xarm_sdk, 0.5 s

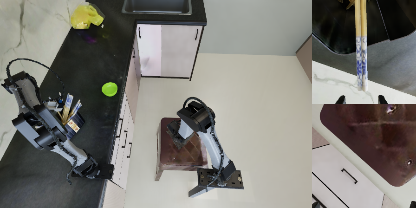R 267 -109 -166, 34 10 -94, -73 -60 -33, 93. L 173 560 192, -28 27 -92, -75 -66 3, 34. Camera -158 -16 907, 54 4 -84, 6 -100 -1
right.set_servo_cartesian([267.2, -108.8, -166.4, -160.7, -7.3, -53.0])
right.set_gripper_position(844)
left.set_servo_cartesian([173.3, 560.3, 192.3, 178.1, 23.1, -49.1])
left.set_gripper_position(308)

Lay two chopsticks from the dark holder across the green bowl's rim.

right.set_gripper_position(849)
left.set_servo_cartesian([165.4, 567.4, 163.3, 171.9, 21.8, -45.5])
left.set_gripper_position(310)
